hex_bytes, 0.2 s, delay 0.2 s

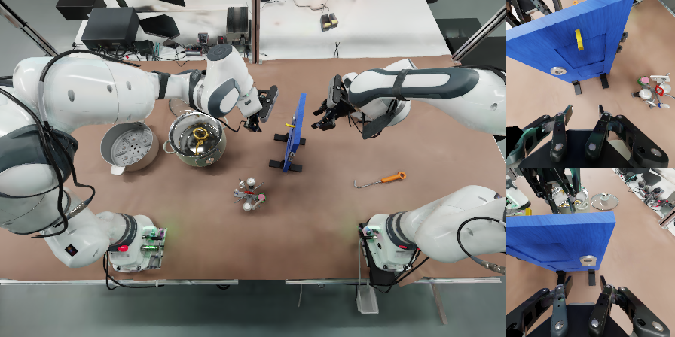R 250 717 478, -53 84 10, 20 1 98, 58. L 28 705 453, 34 94 0, -39 14 -91, 57. Camera 935, -1 94 35, 100 1 0

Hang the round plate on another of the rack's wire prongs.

80080080080080080052E87673588A7EB898744542
